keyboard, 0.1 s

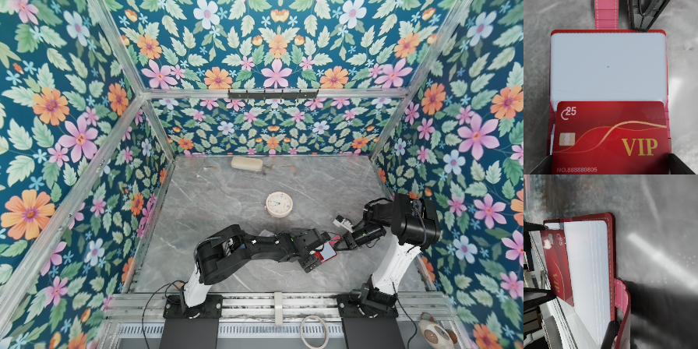R 313 900 317, -78 60 -20, 55 80 24, 0. L 188 881 288, 45 86 22, 43 0 -90, 84. Camera 911, 0 78 62, 100 0 0

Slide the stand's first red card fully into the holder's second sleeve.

L> d1 w1 x21
